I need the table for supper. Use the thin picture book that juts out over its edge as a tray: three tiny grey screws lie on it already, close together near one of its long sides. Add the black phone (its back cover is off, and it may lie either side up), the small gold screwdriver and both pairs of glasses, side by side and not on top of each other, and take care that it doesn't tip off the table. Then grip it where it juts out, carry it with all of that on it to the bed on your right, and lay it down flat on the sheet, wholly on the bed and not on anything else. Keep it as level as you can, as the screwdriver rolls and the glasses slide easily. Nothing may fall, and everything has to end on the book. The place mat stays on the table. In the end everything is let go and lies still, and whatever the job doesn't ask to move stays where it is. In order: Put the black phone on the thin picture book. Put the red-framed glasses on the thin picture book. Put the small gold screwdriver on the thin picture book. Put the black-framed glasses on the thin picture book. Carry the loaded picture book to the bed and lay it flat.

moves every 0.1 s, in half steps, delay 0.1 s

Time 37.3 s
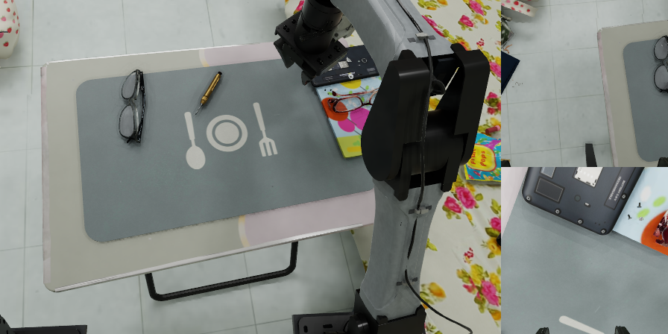C566 R532661363502600506572503431041 L418602317497588548600498509092

R352506511515448494500
R355504515517450495500
R386514510511458494500
R412528508505464491500
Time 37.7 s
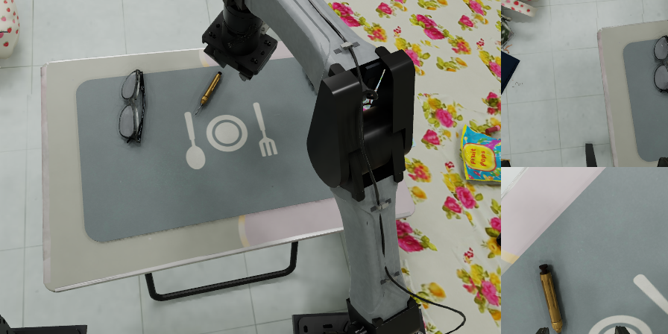C566 R506663364502599514588505453041 L418602317497588548600498509092

R454540501498476490500
R485542504494486491500
R501524506497492494500
R504506510
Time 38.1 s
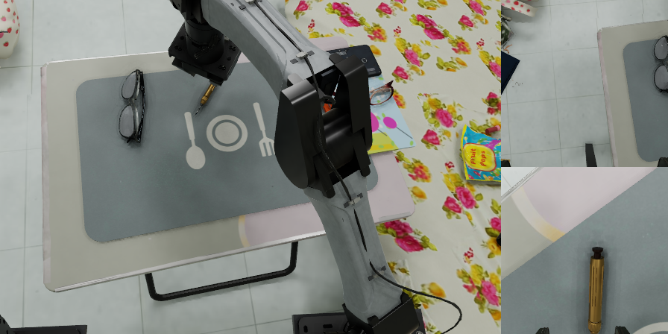C566 R500670363505599512592501460041 L418602317497588548600498509092

R507508503500500498500
R510518496497504496500
R510518496
R510516496
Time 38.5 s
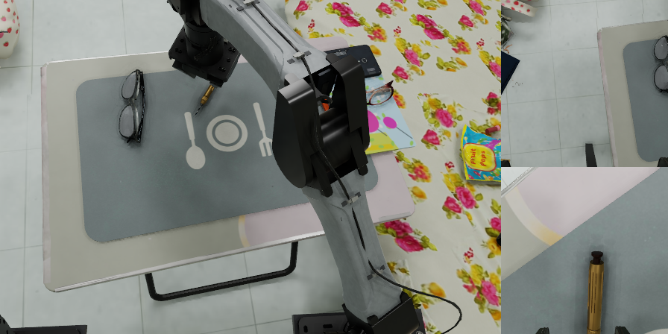C566 R500671363506599512592500460041 L418602317497588548600498509092

R506510499
R506510499
R506510499
R506510499
R506510499
R506510499
R506510499
R506508499
R506508499
R506508499
R506508499
R506508499
R506508499
R504508499
R504506499
R504506499
R504506499
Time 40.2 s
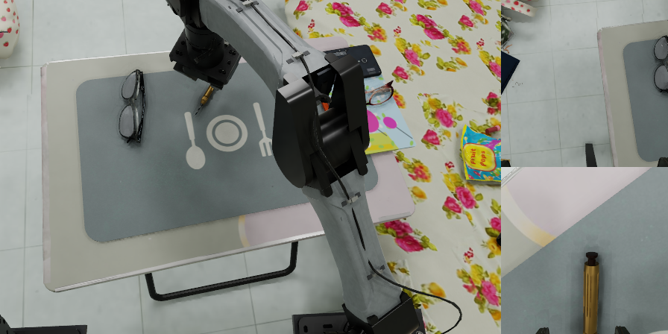C566 R500672363506599511592499460041 L418602317497588548600498509092

R502504502
hold
hold
hold
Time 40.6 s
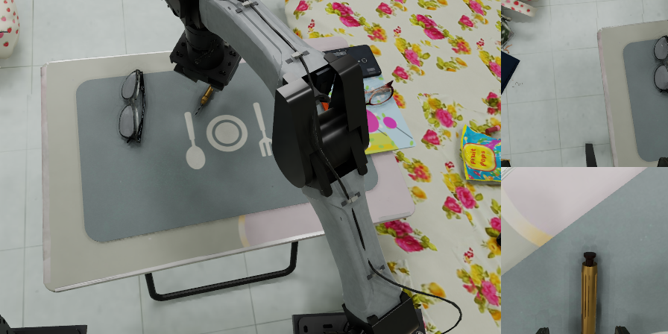C566 R501672362507599511592498460041 L418602317497588548600498509092

hold
hold
R501498504
R501496504
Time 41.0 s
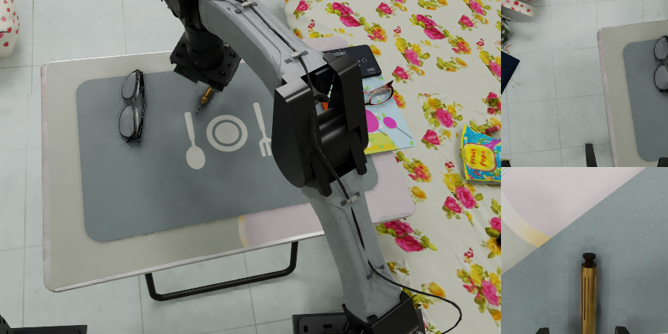C566 R501673362507599510592498460041 L418602317497588548600498509092

R500496502
R501494504
R505496507
R510498511502498502500
R516498512
R518500513
R517500505
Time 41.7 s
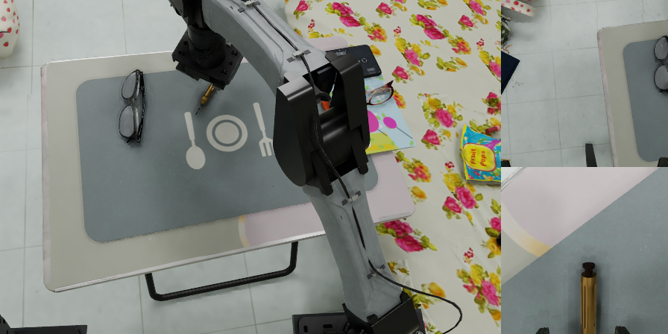C566 R502673364506599511591499458041 L418602317497588548600498509092

R511504502
R504510501500494502500
R504512497498494500500
R505510495
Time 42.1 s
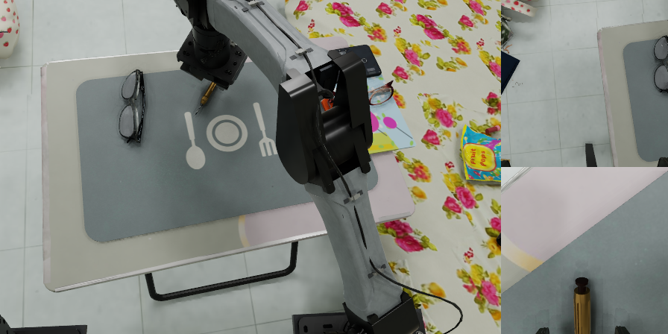C566 R503675365506599512591499459041 L418602317497588548600498509092

R504512497
R505516495
R503516495
R505512495
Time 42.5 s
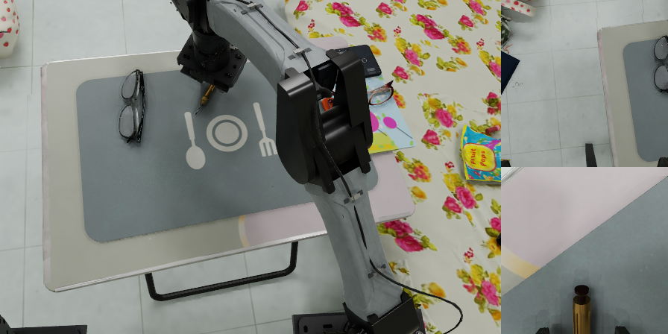C566 R503678365506599511591499459041 L418602317497588548600498509092

R503506495
R503506495
R499506492
R494506489
R490506487
R488506486498498500500
R488506488
R492506489
R492506489
R492506489
R492506489
R492506489
R492506489
R492506489
R492506489498498500466
R492506489498498500466
